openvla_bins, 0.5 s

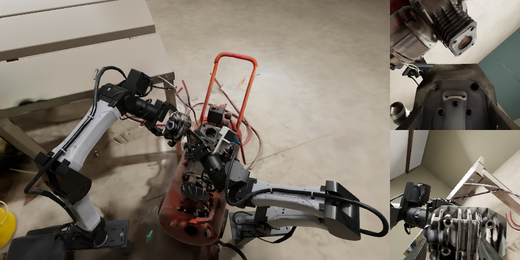R -3 11 698, -48 -83 30, 45 6 89, 56. L -69 -19 760, 77 36 53, 45 -89 -6, 71. Camera 1363, 0 -56 -83

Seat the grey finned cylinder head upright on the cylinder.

121 123 132 127 132 128 155 128 128 128 128 128 128 82
